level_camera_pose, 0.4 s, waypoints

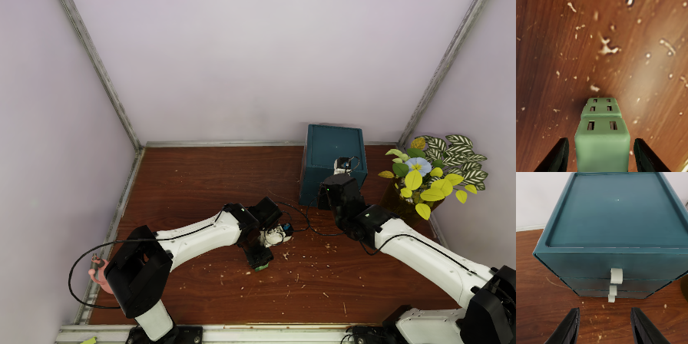R 220 678 488, 7 53 84, 99 4 -11, 46. L 3 811 341, 19 98 8, 40 0 -92, 58. Camera 893, 0 78 63, 100 0 0
R555670372507553584599504489046 L501703335519598508540500408058

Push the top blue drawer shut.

R557673368512557582599500486045 L499695334519598508539500408059
